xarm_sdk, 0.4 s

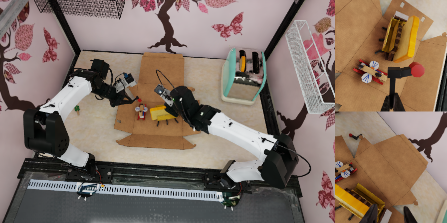R 290 -32 225, 76 40 -51, 64 -56 53, 32. L 286 146 170, 9 -69 -72, -88 -40 27, 5. Camera -184 -35 915, 50 1 -87, 6 -100 2
right.set_servo_cartesian([289.5, -32.3, 225.0, 134.4, -42.7, 83.9])
right.set_gripper_position(301)
left.set_servo_cartesian([285.7, 146.1, 170.4, 159.5, -40.1, -52.2])
left.set_gripper_position(48)

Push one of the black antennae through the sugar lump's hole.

right.set_servo_cartesian([291.7, -31.2, 230.8, 133.7, -43.5, 84.0])
right.set_gripper_position(304)
left.set_servo_cartesian([317.2, 84.9, 185.5, 139.9, -44.8, -37.3])
left.set_gripper_position(2)
